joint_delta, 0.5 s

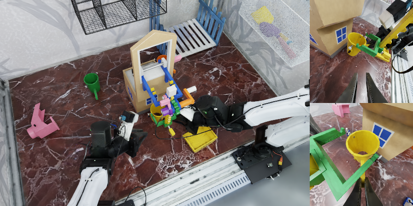R joints 49 73 21 15 2 -2, 227 -55 72, 56 58 -59, 74 -67 5, 9. L joints -22 62 19 6 42 8, 209 93 104, 28 -85 -45, -85 -44 29, 20. Camera -105 181 857, 47 -21 -86, -40 -92 0

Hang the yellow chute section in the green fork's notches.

R506482510463509505491 L500500500500500500501
